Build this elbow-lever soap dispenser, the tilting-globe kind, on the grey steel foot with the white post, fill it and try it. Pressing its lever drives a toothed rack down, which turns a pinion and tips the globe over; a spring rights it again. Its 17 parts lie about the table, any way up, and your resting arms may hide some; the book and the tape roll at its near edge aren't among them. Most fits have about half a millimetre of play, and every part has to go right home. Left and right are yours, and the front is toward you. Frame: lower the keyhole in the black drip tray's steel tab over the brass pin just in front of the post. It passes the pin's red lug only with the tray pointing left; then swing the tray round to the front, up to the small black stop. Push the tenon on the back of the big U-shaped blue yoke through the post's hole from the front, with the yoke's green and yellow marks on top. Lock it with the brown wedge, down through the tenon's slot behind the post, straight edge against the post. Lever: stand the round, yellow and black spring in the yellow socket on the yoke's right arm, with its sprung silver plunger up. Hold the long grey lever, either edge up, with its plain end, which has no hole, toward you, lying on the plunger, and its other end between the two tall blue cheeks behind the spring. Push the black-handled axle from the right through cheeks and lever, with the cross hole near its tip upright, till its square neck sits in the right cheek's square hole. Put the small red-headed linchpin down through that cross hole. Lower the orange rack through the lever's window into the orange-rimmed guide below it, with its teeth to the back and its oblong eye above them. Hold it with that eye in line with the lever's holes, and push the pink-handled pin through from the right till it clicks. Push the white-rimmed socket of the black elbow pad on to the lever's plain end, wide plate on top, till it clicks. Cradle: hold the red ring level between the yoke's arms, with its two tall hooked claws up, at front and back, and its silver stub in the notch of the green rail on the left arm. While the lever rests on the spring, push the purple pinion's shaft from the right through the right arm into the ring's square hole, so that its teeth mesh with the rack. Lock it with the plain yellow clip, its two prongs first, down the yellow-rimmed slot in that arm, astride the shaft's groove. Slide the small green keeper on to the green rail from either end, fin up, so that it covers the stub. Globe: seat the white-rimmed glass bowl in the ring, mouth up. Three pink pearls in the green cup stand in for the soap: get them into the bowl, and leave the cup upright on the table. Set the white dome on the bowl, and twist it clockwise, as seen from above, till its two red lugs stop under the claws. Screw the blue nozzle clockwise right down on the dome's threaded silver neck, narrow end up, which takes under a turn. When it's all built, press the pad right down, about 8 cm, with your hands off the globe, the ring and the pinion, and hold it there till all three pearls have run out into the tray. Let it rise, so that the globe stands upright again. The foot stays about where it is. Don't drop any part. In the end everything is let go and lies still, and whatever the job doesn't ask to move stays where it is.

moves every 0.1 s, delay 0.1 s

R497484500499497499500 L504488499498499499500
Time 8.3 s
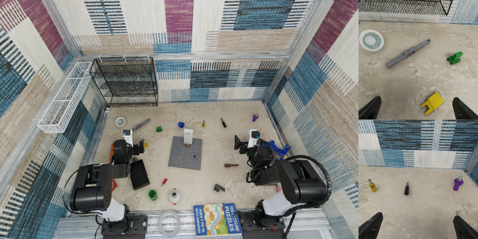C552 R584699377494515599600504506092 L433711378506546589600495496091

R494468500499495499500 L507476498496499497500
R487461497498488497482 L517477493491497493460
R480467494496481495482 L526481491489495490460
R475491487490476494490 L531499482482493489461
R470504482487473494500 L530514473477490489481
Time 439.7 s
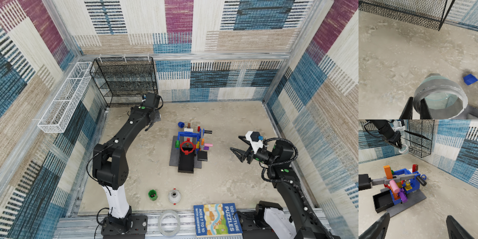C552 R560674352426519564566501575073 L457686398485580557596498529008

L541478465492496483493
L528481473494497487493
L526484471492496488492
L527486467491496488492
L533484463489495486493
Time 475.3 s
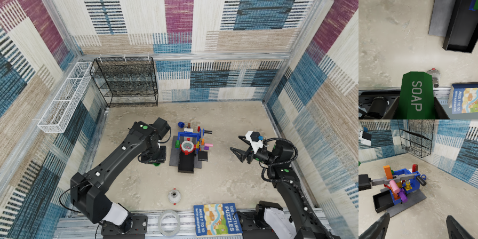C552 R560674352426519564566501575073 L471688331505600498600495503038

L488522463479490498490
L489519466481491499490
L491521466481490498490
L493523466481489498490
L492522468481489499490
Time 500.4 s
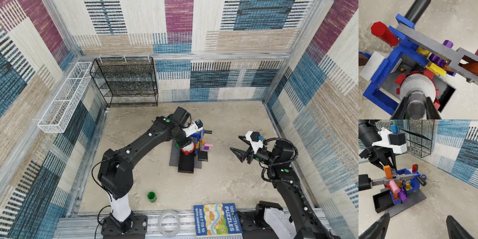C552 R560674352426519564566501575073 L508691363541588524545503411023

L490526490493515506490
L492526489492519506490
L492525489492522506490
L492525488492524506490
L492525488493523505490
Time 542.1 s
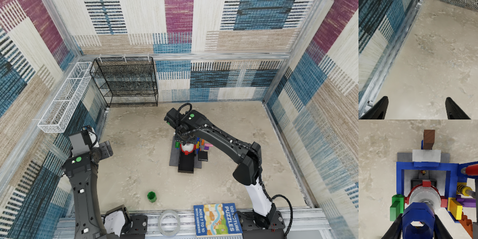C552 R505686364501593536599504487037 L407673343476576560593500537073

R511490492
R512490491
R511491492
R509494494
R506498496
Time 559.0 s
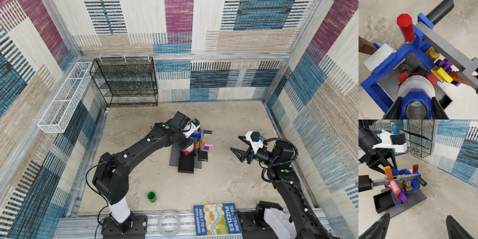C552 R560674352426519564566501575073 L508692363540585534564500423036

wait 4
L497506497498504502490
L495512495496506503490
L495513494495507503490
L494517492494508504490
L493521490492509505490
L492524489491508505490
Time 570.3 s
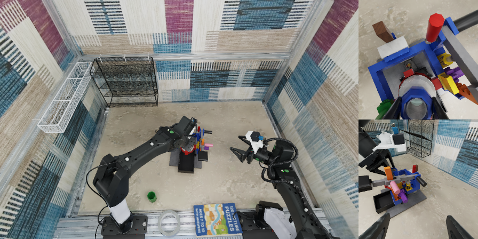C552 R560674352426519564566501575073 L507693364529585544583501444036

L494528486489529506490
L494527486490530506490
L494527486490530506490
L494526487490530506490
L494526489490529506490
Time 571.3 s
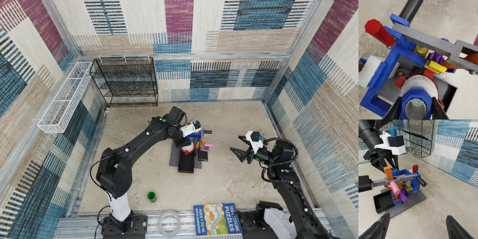C552 R560674352426519564566501575073 L507693364550585515530500405036

L494522487491531505490
L494522487491531505490
L494521488492531504490
L494521489492531504490
L494520489493531503490
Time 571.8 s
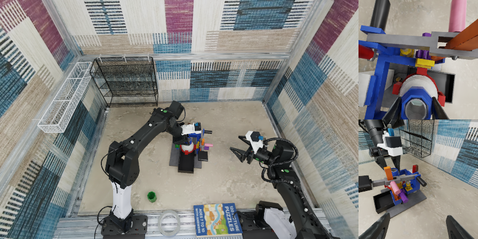C552 R560674352426519564566501575073 L508693363552586498501498400036

L495520490493531503490
L495519492494531502490
L495519492495523503490
L495520492495516502490
L495520493495509503490
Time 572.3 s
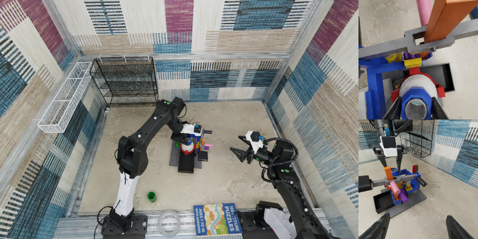C552 R560674352426519564566501575073 L507693363549585482469498405036

L496519495494506503490
L496519496494504503490
L497519496493503503490
L497519496494502503490
L497518496494501504490
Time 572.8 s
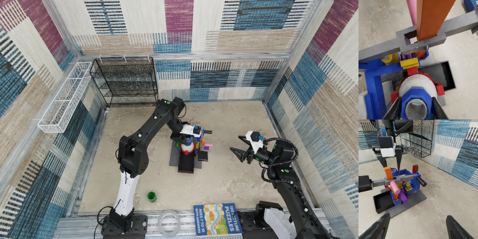C552 R560674352426519564566501575073 L507693362549585480465498406036

L497518496495501505490
L497518496495500505490
L498509498497500502518
L500500500500499500518
L500501500500499500517
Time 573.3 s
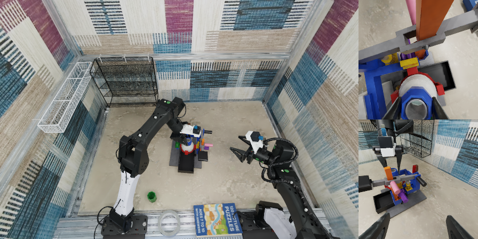C552 R560674352426519564566501575073 L507693363549585480464498407045

L501498499
L500489499498499498500
L498481500498499496500
L495476500498491496500
L493476500498483496500
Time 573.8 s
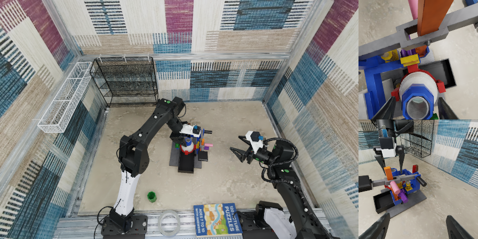C552 R560674352426519564566501575073 L506693363547586480465498406053

L494477497498476497500
L497471498501473496500
L500468501504471495500
L502472503505470495500
L505478503504469495500
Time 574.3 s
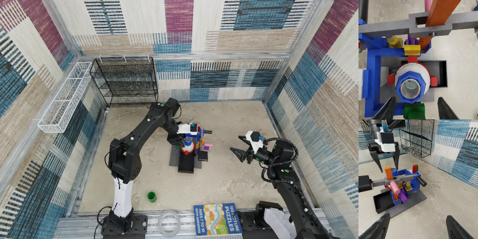C552 R560674352426519564566501575073 L502690361549586490490494401053

L506482505504468496500
L509482505505469495500
L510481505505469495500
L510480505506469495500
L509479506506468495500
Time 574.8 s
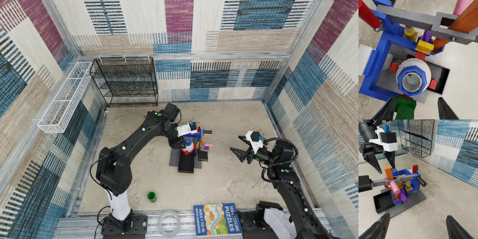C552 R560674352426519564566501575073 L501691360547588508526496403053

L509480506506468494500
L507480506506468494500
L507480507506468494500
L507479506506468494500
L507479506506467494500
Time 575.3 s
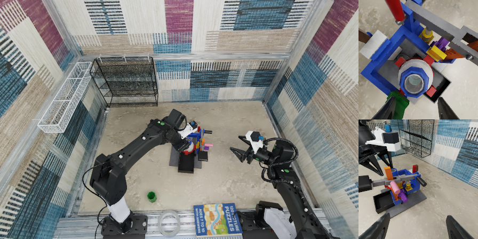C552 R560674352426519564566501575073 L503691359538589526557499418053

L506480505506467494500
L505482506506467494500
L505483506506467494500
L504486508506467494500
L505489509506467494500
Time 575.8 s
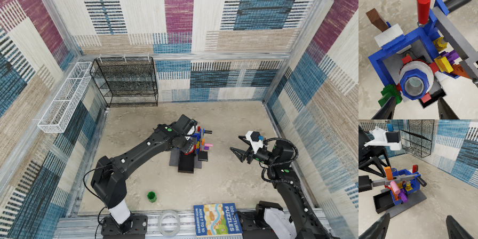C552 R560674352426519564566501575073 L504690358525589539582503442053

L506493512506475494500
L506497514505483494500
L506494513505490494500
L508493513505494494500
L508494512504496495500
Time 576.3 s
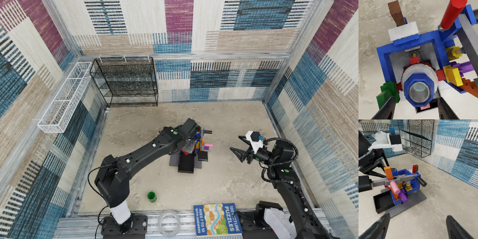C552 R560674352426519564566501575073 L505692360516588546592504461053

L508497512504496495500
L509498512504497495500
L509497512504497495500
L508496511504497495500
L507496509504498495500
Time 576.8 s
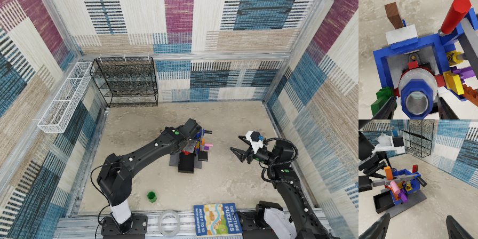C552 R560674352426519564566501575073 L506694361516587546592503462053

L506493509504497495500
L505493508504497495500
L504494507503497496500
L503494506503498496500
L502495505502498497500
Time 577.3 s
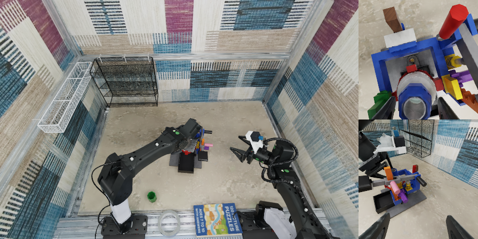C552 R560674352426519564566501575073 L507694362517586547593502463053

L501496504502498498500
L500497502
L500498501
hold
hold
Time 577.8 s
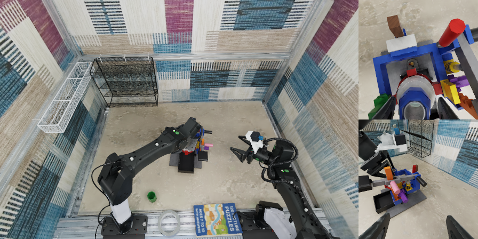C552 R560674352426519564566501575073 L508693364518585549594501465053

hold
L500499499500501500460
L500499499500501500460
L500499499500501500465
L500499499500501500465
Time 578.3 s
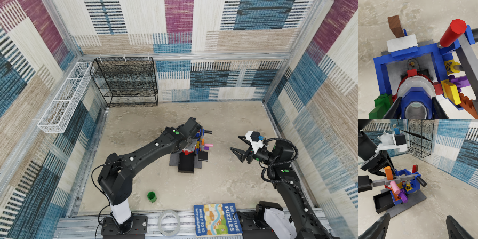C552 R560674352426519564566501575073 L508693364518585550594501465036

L500499499500501500465
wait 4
L498506496497504501490
L496513493495508503490
L496513493495507503490
L495518490493508504490
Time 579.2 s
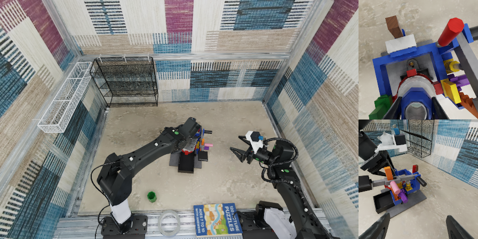C552 R560674352426519564566501575073 L508693364519585549592501461036

L493522488492508505490
L492525487491508506490
L492526487490507506490
L492526487490512506490
L492526487490518506490
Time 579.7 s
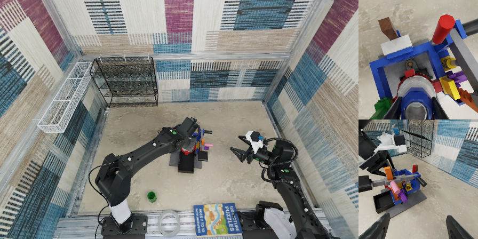C552 R560674352426519564566501575073 L508693364524585547588501453036

L492526487490523506490
L492526487490526506490
L492526487491527506490
L492526487491527506490
L492526487491527506490
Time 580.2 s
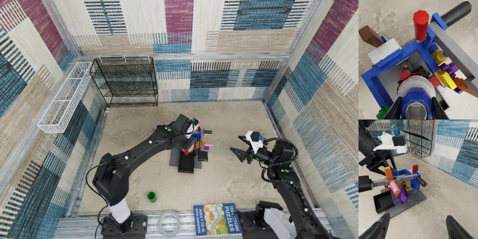C552 R560674352426519564566501575073 L508693363536585538574499432036

L492525487491527506490
L492525488491528506490
L493525489491528506490
L493524489491528506490
L493524490491527506490
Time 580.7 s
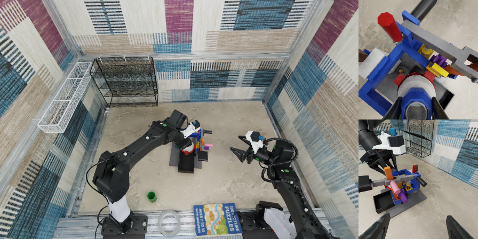C552 R560674352426519564566501575073 L508693363548585523545499411036

L493524490491527506490
L493523490491527506490
L493523491491528506490
L493522491492528505490
L493522491492528504490
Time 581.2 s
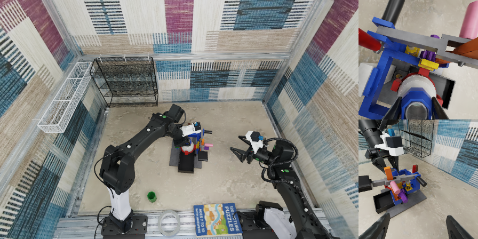C552 R560674352426519564566501575073 L508693363551585508518498402036

L500500500500500500490
L500500500500500500490
hold
hold
hold
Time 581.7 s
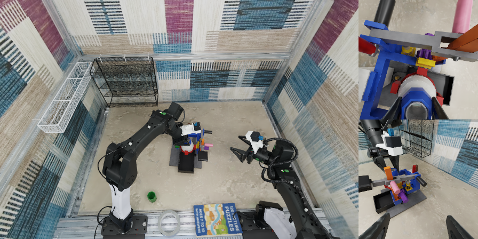C552 R560674352426519564566501575073 L507693363552585503511497401036

L499506499498503502490
L497511497497506503490
L497513496496507504490
L500500500500500500490
hold
hold
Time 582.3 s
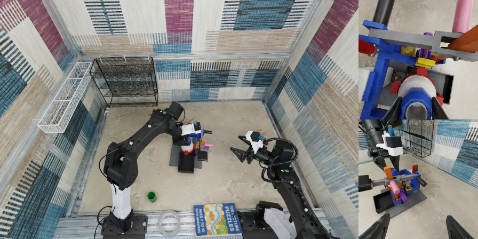C552 R560674352426519564566501575073 L507693363552586502510496401036

hold
hold
hold
hold
hold
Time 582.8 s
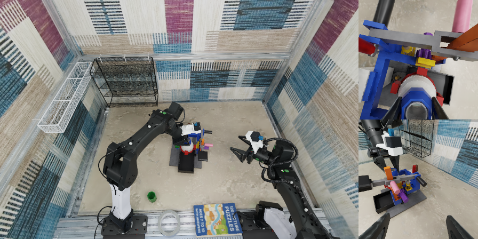C552 R560674352426519564566501575073 L507693363552585503510497401036

hold
L500500500500500500517
L500500500500500500517
L500500500500500500515
hold
L495489499
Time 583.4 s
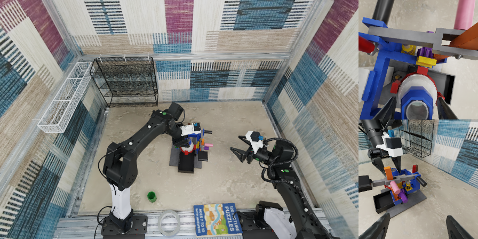C552 R560674352426519564566501575073 L507694363551586503510497401052

L489481499
L484473499
L483464499
L490468497
L495475494
L500484493
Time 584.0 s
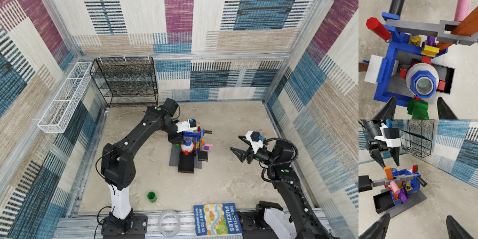C552 R560674352426519564566501575073 L501688364550586504512498401052

L501488494
L502487496
L502487497
L503488498
L502491498
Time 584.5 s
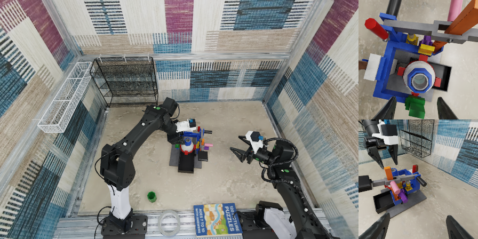C552 R560674352426519564566501575073 L501687363550586503511497401052

L501495498
L501497499
hold
hold
hold
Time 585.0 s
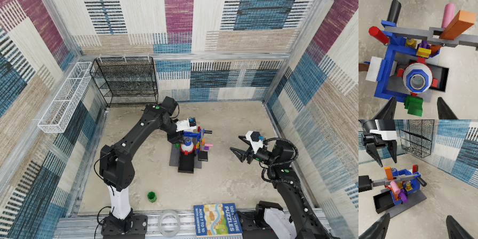C552 R560674352426519564566501575073 L502684362552585503510497401052

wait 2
R488497505493500498500 L497487502502497498500
R475494509486500497500 L494472504503494496500
R464491510481500494460 L487465505505488492521
R464495509477503492460 L483464506507484488521
R466503503476506489460 L479472503507482485512
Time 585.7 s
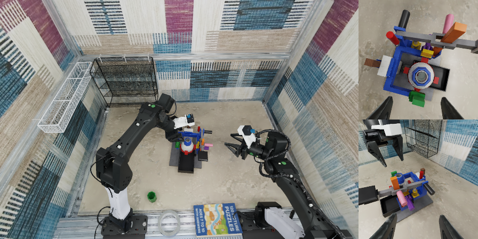C552 R548668354423529557561507579034 L498675364557581512518502402072

R468507498475508486467 L480482503507481484500
R469509491477508483476 L481489505507481483500
R472508487479508480500 L482489506509482481500
R487510490485508484500 L490491508507487485500
R490510486488508482500 L490490506509488485500
